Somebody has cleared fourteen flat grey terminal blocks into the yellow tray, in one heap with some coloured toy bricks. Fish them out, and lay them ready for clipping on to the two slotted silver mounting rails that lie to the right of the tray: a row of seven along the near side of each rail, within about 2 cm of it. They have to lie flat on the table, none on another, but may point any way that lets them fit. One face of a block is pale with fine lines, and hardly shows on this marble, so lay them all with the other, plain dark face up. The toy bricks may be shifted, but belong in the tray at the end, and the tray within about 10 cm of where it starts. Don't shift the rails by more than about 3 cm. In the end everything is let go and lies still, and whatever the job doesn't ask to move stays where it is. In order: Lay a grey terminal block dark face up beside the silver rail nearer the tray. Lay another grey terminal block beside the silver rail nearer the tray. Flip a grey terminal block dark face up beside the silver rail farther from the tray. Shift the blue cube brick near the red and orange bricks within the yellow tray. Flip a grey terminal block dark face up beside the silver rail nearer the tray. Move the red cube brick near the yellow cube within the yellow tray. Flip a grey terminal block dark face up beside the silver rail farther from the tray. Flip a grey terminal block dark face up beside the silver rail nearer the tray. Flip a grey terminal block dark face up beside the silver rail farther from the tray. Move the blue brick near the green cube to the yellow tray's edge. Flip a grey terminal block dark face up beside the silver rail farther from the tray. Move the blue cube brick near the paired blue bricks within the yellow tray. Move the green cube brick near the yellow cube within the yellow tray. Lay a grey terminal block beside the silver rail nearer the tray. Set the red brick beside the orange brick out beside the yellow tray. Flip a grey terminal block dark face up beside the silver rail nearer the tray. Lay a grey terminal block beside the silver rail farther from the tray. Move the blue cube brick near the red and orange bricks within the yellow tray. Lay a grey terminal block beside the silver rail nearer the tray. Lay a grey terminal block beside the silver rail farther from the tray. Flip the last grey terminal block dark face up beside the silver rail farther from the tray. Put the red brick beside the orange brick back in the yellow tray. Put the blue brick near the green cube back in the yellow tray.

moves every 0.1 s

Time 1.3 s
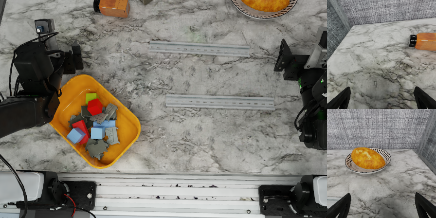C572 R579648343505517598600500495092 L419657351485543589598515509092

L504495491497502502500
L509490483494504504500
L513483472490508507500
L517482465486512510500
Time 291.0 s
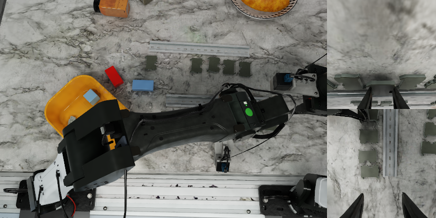C572 R568655305460592503506500600054 L527672299501595531400499506029

L501498501
L501498501
L501498501
L501498501
L501498501
L501498501
L501498501
L501498501
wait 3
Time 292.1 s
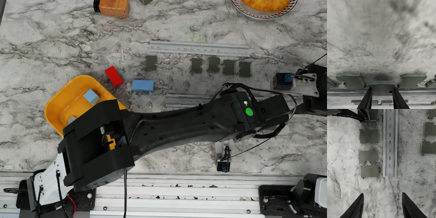C572 R568655305460592503506500600054 L528672299502595531400500506029

hold
R509501500 L499503500
R517501500 L499505500
R530501500 L499508500
R540500499 L499511500
R533499498499497500500 L498512499
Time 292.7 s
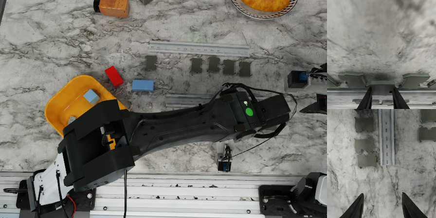C572 R577656306460592505510499599054 L529672299503595532400501506029

R519499496499495500500 L496512499
R506499494498494500500 L495510499
R501499494498495500500 L496509499500499502514
R501499495498497500500 L496508499500500502507
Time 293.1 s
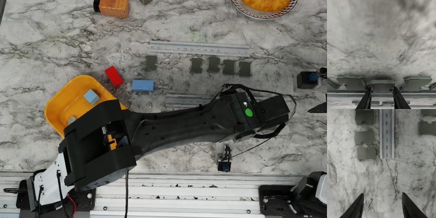C572 R580656306460591505507498600054 L529673299503595532400501506035

R501499496498498500500 L496508499
R502499496 L496507499
R501500497 L497504499
R501500497 L499502499
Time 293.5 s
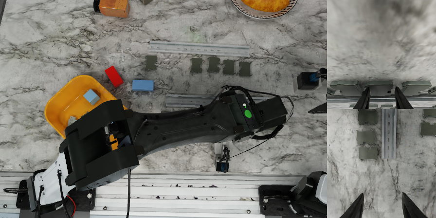C572 R580656305460591503505499600054 L528675299501595532400499506036

R501500498
L500493498
L499486497
L499473495
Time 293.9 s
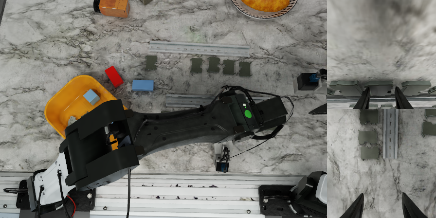C572 R580656305460591502505500600054 L527674299501595532400499506036

L500459493
L496454492
L490455492
L473460493499494496522
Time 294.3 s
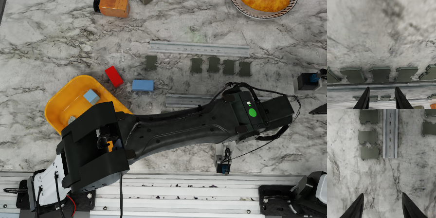C572 R580655305460591502505500600054 L526667297500595531400498506040

L462462495498488494522
L463469497498487493513
L465472500498485491500
L463476503497483490500
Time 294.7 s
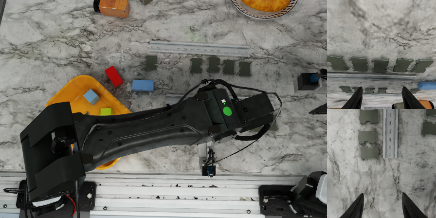C572 R580655305460591502505500600054 L514661296499595530400500496057

L464478502497483490500
L465477502497482488500
L465478501497482487500
L466481500497483488500
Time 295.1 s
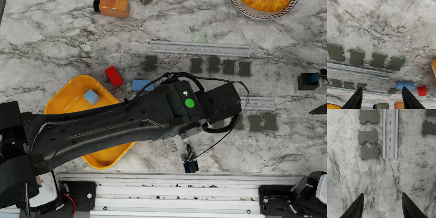C572 R580655305460591502505500600054 L500657296499596528402505479057

L465484501497482488500
L465486501497482488500
L466488500497483489500
L465488500497483488500
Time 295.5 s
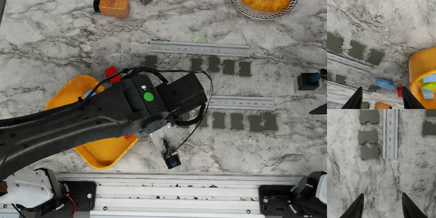C572 R580655305460591502505500600054 L486656297500597525408510463057

L465489500498483488500
L466491500498484488500
L466490500498483488500
L465491500497483488500
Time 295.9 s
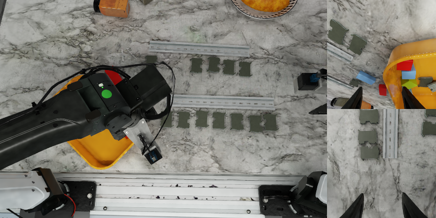C572 R580655305460591502505500600054 L473655297503597523416515447057

L467492500497484489500
L466492499497484489500
L465493498497485489500
L466494498497486489500
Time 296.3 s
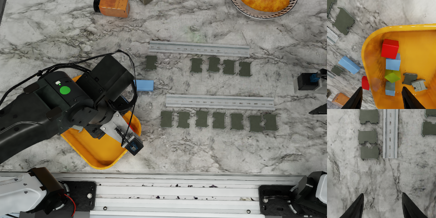C572 R580655305460591502505500600054 L460655299506597522429520432057

L465494497497486489500
L464494496497487490500
L466495495497488491500
L470495495497490491500
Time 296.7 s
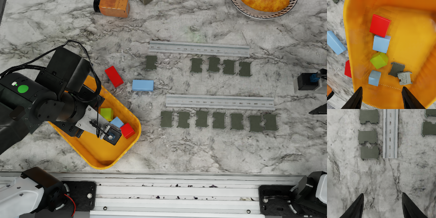C572 R580655305460591502505500600054 L446654300509597522445523420057

L476495494497493491500
L480496494497495492500
L485495494498497493500
L489496495499498494500
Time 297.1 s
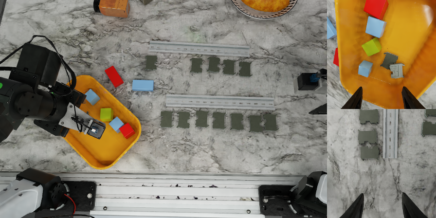C572 R580655305460591502505500600054 L438654300511597520454522414057

L492496495500498494500
L497496495500500495500
L501495496497478491500
L504495497494456487500
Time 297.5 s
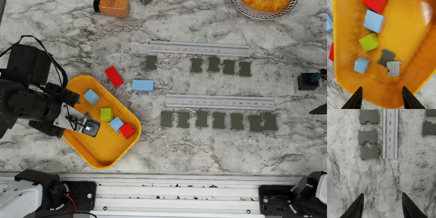C572 R580655305460592502505500600054 L435654299512598519464522409057

L504495498492436483500
L504495498491425481500
L503495499490420480500
L503495499490417480500
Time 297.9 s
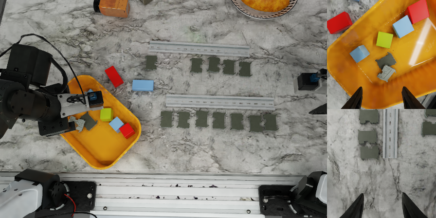C572 R580655305460592502505500600054 L436654298512598518531514406057

L503498499493439484500
L503501499496461489500
L503503499499480493500
L503503502501489495500
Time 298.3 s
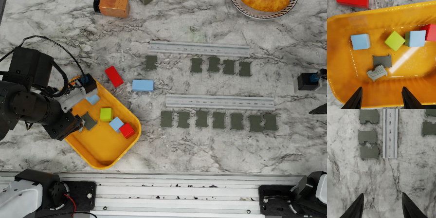C572 R580655305460592502505500600054 L436656297512598515565504424057

L504502504503494495500
L504499505504496496500
L504497505504497496500
L504494506504498496500
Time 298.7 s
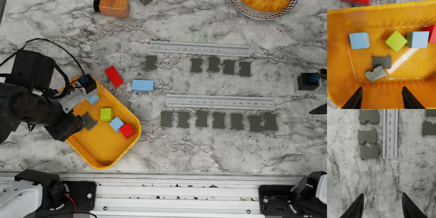C572 R580655305460592502505500600054 L436658296512598515568503427057

L504494505504498496500
L503494504504499497500
L503494505504499497500
L503495504503499497500
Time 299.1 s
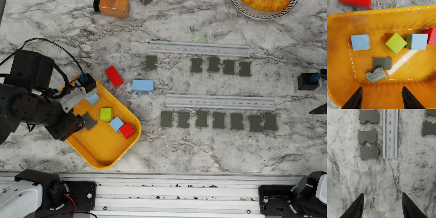C572 R580655305460592502505500600054 L436657297514598517568503427057

L502496503502499498500
L501497502
L500498501
L500498501
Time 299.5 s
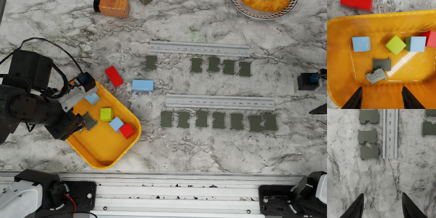C572 R580655305460592502505500600054 L437657297515597518569503428057

hold
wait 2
L501513503
L503525505499500501500
L502527504
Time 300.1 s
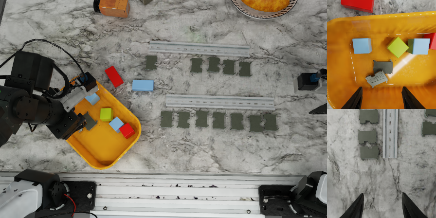C572 R580655305460592502505500600054 L437660298515597518569503428057

L503528503498499501500
L503525505499500501500
L503523505
L502522504
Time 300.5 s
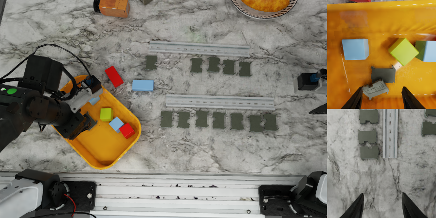C572 R580655305460592502505500600054 L437667299515598516570501429057

L502519503
L503516502
L502515501
L501512500
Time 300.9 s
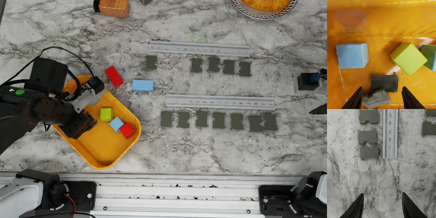C572 R580655305460592502505500600054 L438671301515597517570502429057

L501512499
L501513498
L501514497
L500513497
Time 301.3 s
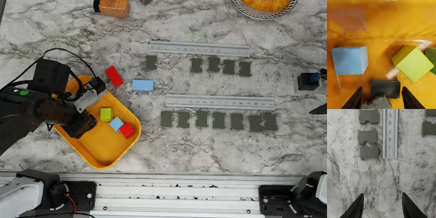C572 R580655305460592502505500600054 L438673301515597518570502429057

L500509497
L500507497
L500506495
L499506495498501503500
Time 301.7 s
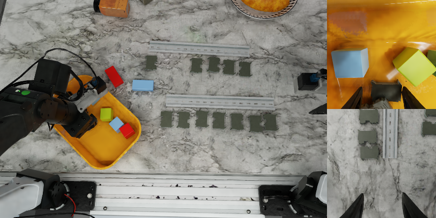C572 R580655305460592502505500600054 L439673302515597518570502429057

L499507494498501503500
L498506495498500502500
L498504497
L499501499
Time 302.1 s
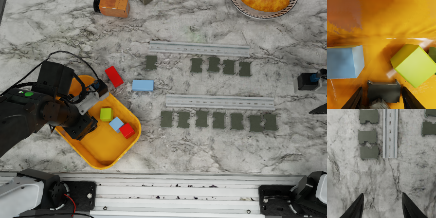C572 R580655305460592502505500600054 L439675300514598517570502429057

hold
hold
L499500500500500501480
L500500500500500501480
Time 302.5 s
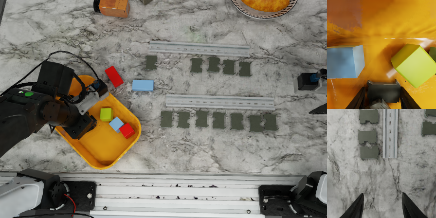C572 R580655305460592502505500600054 L438675300513598517570502429048

L500500500500500500488
L500500500500500500491
L500500500500500500491
L500500500500500500492
L505492501
L509483503
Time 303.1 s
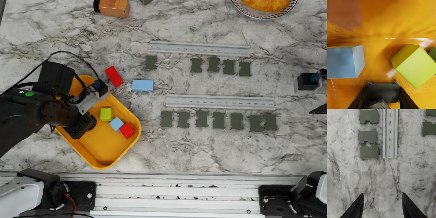C572 R580655305460592502505500600054 L439675300513598516570503429046

L511465504500505500490
L510448506500509499490
L512437508500514499490
L515435506499519500490
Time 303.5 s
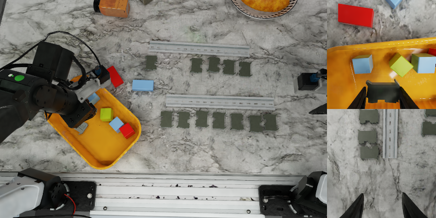C572 R580655305460592502505500600054 L443659306514597519565506424046

L523454507496520500490
L528475510494519500490
L531491512493518500490
L533495517496517499490
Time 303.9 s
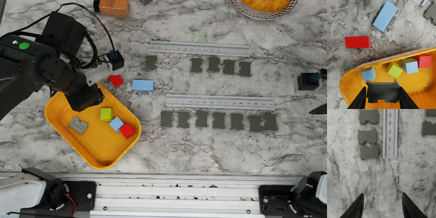C572 R580655305460592502505500600054 L451651311515598513550504413046

L536492523499516498490
L538492527500516497490
L527493519500512497490
L527495519500512497490
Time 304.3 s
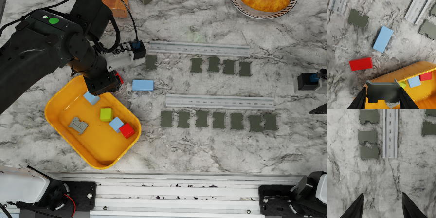C572 R580655305460592502505500600054 L461651319516598510538503408046

L529495520500513497490
L537494527500515497490
L528495518499512497490
L526500516499512498490
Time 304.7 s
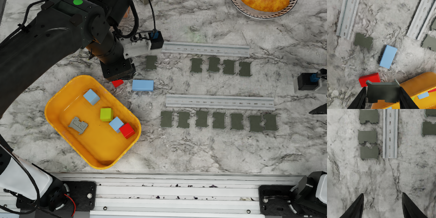C572 R580655305460592502505500600054 L470651327518598509528504404046

L527504516499513498490
L534508523499516498490
L535515524499517497490
L533519522499517497490
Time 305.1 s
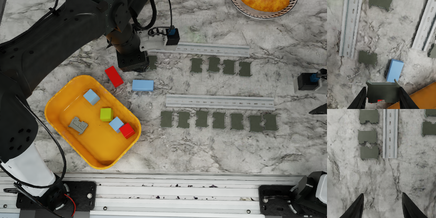C572 R580655305460592502505500600054 L478656334518598505515503401046

L531522520499517497490
L524513514500513496490
L522512513500512496490
L520511512500511496490
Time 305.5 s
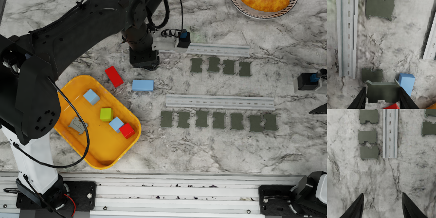C572 R580655305460592502505500600054 L484663339518598503504502400046

L521513513500511496490
L519515509499510497490
L517511507499509497490
L515506507500508496490
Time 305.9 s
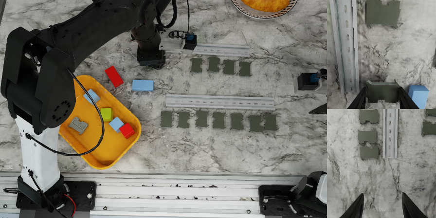C572 R580655305460592502505500600054 L488669342518598501496501400046

L513502505500506496490
L510503503500505496490
L509505501499504497490
L508507501499503497490
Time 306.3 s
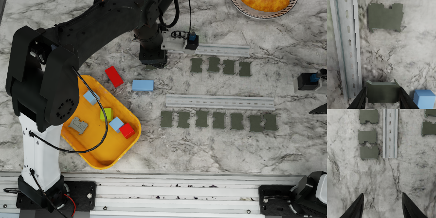C572 R580655305460592502505500600054 L490670343519598501494502400046

L507509500499503497490
L506508499499503497490
L505506498498502497490
L504506496497502498490
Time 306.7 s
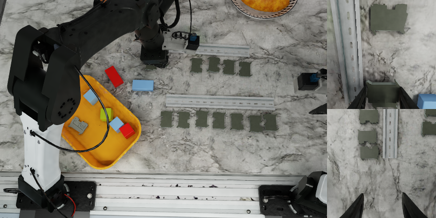C572 R580655305460592502505500600054 L490671344520598502493504400046

L504505496497502498490
L504505496497502498490
L504504496497502498490
L504504496497502498490
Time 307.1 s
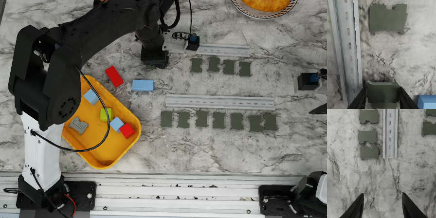C572 R580655305460592502505500600054 L490672344520598501493503400046

L503503497498502498490
L503501498
L502499499
hold
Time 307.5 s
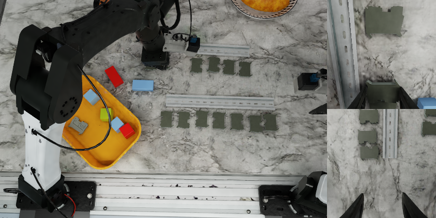C572 R580655305460592502505500600054 L491673343521598499492501400046

hold
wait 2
L501501500
L502504500
L503506500
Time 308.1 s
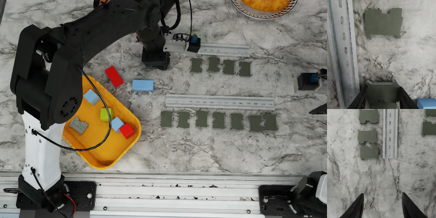C572 R580655305460592502505500600054 L492673343522598499491501400046

L502509500
L500508499
L499507499
L499505499
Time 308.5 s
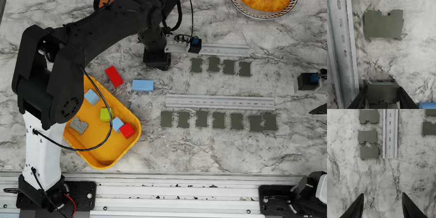C572 R580655305460592502505500600054 L492674343522598500491502400046

L499504499
L498504499
L498504499
L498504499
L499503499
L499502499
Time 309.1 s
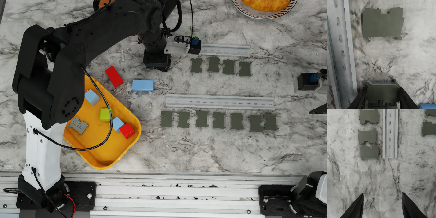C572 R580655305460592502505500600054 L492675343522598499491501400046

hold
hold
hold
hold
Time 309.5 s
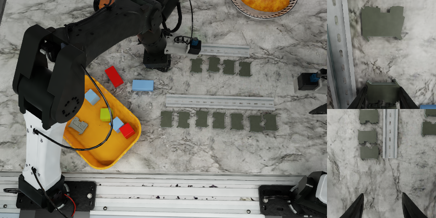C572 R580655305460592502505500600054 L492675342522598499491501400046

L500499501500500500514
L500499501500500500507
hold
hold
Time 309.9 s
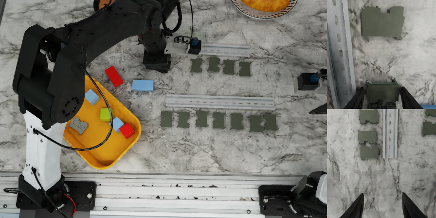C572 R580655305460592502505500600054 L492675342522598499491501400053

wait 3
L500492501
L499485502
L497472501
L495461500
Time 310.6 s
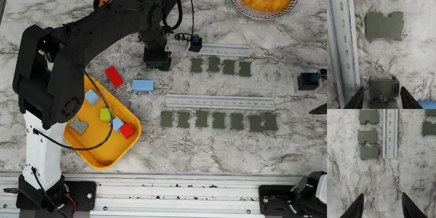C572 R580655305460592502505500600054 L493672343522598499491501400053

L489459495500500500505
L484460490500500500505
L474462481500494501500
L466464476500487502500
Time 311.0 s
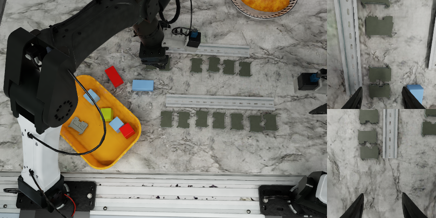C572 R580655305460592502505500600054 L490664340521598499493500400057

L466472477500485503500
L465476478500482503500
L464481478500480504500
L467485481499481504500
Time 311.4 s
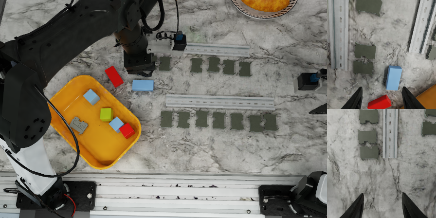C572 R580655305460592502505500600054 L480658332517598499509498400057

L466484481500480504500
L464484479501478504500
L465488479500480504500
L464488479501479503500
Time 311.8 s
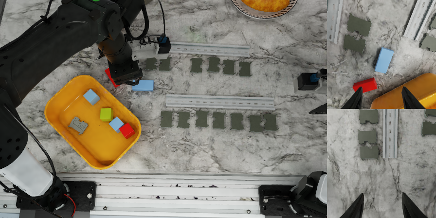C572 R580655305460592502505500600054 L471656325513599501527497404057

L463490478501478504500
L466493479500481504500
L466492479501480504500
L464493477501479504500
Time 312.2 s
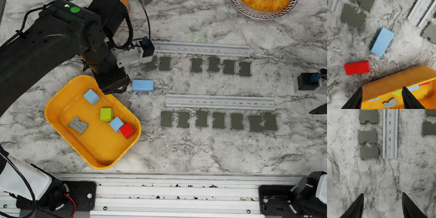C572 R580655305460592502505500600054 L462655319510600501544497410057

L466495477500481504500
L464494477500480504500
L463495475500479505500
L465497476499481505500
